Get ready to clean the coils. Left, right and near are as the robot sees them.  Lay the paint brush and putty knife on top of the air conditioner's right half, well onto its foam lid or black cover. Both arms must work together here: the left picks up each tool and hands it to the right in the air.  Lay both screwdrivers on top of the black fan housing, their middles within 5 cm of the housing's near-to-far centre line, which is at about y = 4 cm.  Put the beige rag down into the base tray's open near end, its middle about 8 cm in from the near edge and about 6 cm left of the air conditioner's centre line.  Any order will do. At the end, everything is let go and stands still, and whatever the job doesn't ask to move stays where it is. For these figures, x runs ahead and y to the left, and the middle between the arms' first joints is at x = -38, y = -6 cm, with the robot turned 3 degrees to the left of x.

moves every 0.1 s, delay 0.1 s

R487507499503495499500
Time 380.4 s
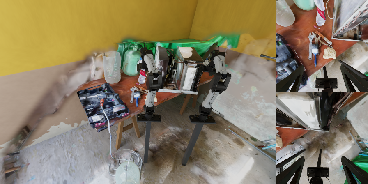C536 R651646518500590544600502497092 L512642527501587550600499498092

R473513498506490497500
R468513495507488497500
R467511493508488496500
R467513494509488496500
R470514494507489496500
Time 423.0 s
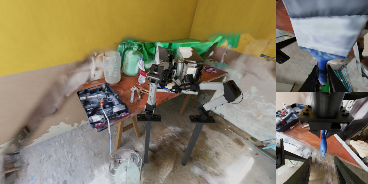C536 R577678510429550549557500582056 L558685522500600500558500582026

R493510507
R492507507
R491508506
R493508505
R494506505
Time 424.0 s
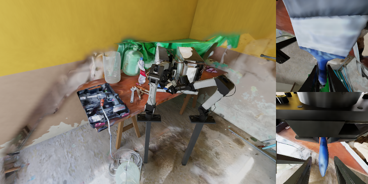C536 R570684516430551549557500582057 L558685522500600500558500582026

R500502501499500500491
R500501501499500500495
hold
R501502500
R502502500
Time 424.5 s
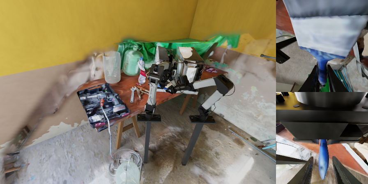C536 R569684516430551549557500582048 L558685522500600500558500582026

R501502500499501500489
R502502500499501500489
R502502500499501500494
R501502500
hold
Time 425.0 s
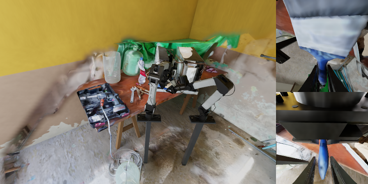C536 R569684516430551549557501582038 L558685522500600500558500582026

hold
R501502499500500500463
R501502499500500500463
R501502499500500500476
R501502499500500500476
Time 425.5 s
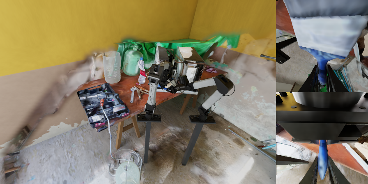C536 R569684516430551549558501582025 L558685522500600499558500582026

R501502499500500500476
R501502499
R501502499
R501502499
R501502499
R501502499
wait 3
L501500500500500500527
L501500500500500500527
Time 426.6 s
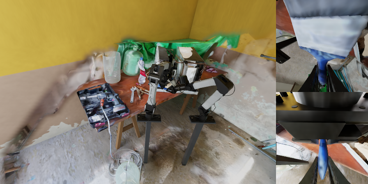C536 R569685516429551549558501582025 L558685522500600499558501582028

L500500500500500500521
R499497501
R499496501
R499496501
R499496501 L500485501504500496500
R498495502 L500470502509500493500
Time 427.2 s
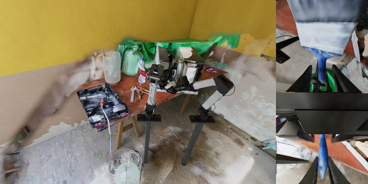C536 R570686515430552549558501582025 L558685522500600499558501582052

R498496502 L500458502513501491500
R509495494501501500490 L499446503517501489500
R519494487501502500490 L497441506518501488500
R522494485 L496448507516501489500
R526498484501503501490 L483464510513504497500
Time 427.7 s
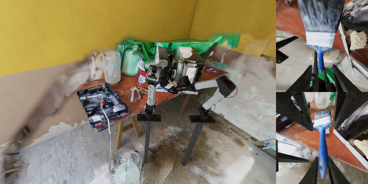C536 R573684513430552550558501581025 L557672522508599513557485581052

R529504483499504500490 L471478512511506504500
R527505483499503500490 L468484513510506508500
R524496487500503501490 L462487514510507512500
R524492489500504501490 L458490514510508514500
R523490489501503501490 L454492514509507515500
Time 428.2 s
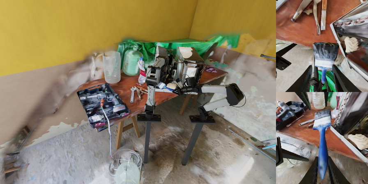C536 R584682506433551553563501578025 L547668527503598520561482577052

R520480493502504502490 L454495514509508516500
R518472496502504502490 L455495514509508517500
R516461500503504504490 L454496514508508518500
R509460504506502505490 L466493509507507514500
R508457503506502505490 L468494509507506513500
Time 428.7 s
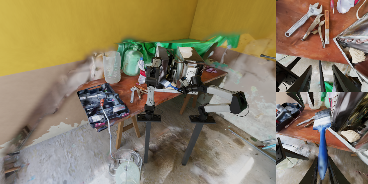C536 R593674504437551559569501572025 L531670533487595527569489572052

R510459501504502504490 L469496512507505512500
R513451502505503505490 L464498513507505513500
R509458502506502505490 L471498509506504511500
R509458500506501504490 L475501509505504510500
R511458499505501503490 L477502513506503510500
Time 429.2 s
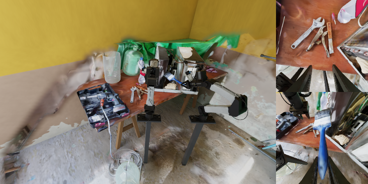C536 R599660504440546565574501567025 L521673538477592533573494568052

R513452501506503504490 L475505515507502510500
R508459501506501504490 L480503510505502508500
R508462500505501503490 L484509511504501507500
R511462500504501503490 L487513516505500506500
R513455501505502503490 L488520518504499505500
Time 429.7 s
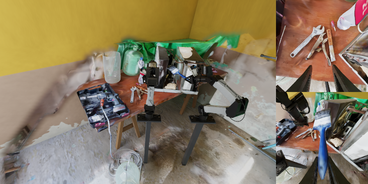C536 R605646504443540572579501562025 L515677544471587540575494566052

R508463501504500502490 L489518513502499504500
R508465502504500502490 L493522514502498503500
R511467505503501502490 L496525519504497502500
R514462507504503502490 L498532522504496501500
R507471504504500502490 L498524513501496500500
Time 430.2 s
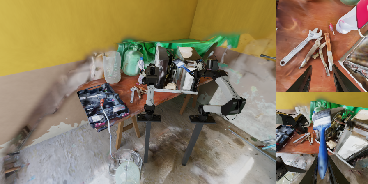C536 R612632506448536578584501555025 L514688552469584545574492567052

R508475508503501501490 L499523514502496500500
R512477513502502501490 L501523520505495499500
R517473518502505501490 L502532523505495499500
R511481512 L501526513503496500500
R512484516502503501490 L500512505502497500500
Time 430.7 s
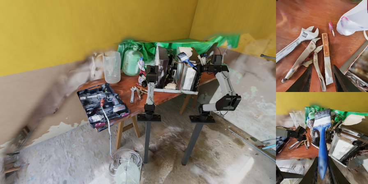C536 R619622511455533583588501547025 L515700559469583546571488570052

R517484522501505500490 L500499503
R521483528501507500490 L500495504503499501500
R523487533501508500490 L500495504503499501500
R524490534501509500490 L500496504
R526490535501511499490 L500496503
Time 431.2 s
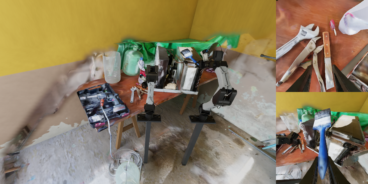C536 R627618521464533587593502538025 L514703559468583546570488571052

R521491526501509499490 L501497502
R523492527501510500490 L501498501
R526491530501512500490 L501498501
R529488535501513500490 L500498501
R524492528500511501490
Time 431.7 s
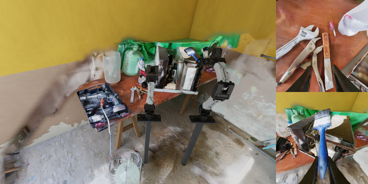C536 R635617534475535590596502526025 L514702560467582546569488571052

R524494529500511501490
R524492532500511502490
R527491538501513502490
R522494529500510502490
R521496529499510503490
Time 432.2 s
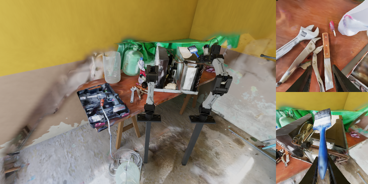C536 R643617547486537592599503514025 L514702560467582546569488571052

R520493533500510504490
R521494540499511505490
R517497530499508504490
R513499531499507505490
R510497534499506507490
